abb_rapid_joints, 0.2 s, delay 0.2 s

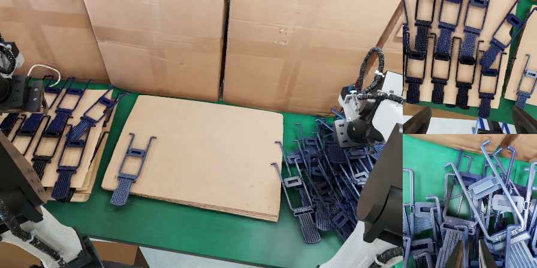R joints -15 103 72 -35 -5 -28, 409 -322 85, 42 -2 -91, 21 -97 12, 19. L joints 41 88 91 -77 9 26, 261 421 230, 32 7 -94, 23 -97 1, 94. Camera -111 -32 728, 59 10 -80, 16 -99 0
T_ROB_R: MoveAbsJ [-14.6,102.5,72.1,-35.1,-4.8,-27.6], vmax, fine, tool0;
T_ROB_R: g_MoveTo 19.0;
T_ROB_L: MoveAbsJ [41.0,87.8,91.5,-76.6,9.4,26.5], vmax, fine, tool0;
T_ROB_L: g_MoveTo 94.0;

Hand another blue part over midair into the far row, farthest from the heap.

T_ROB_R: MoveAbsJ [-14.6,103.2,70.1,-33.6,-5.1,-26.9], vmax, fine, tool0;
T_ROB_R: g_MoveTo 18.3;
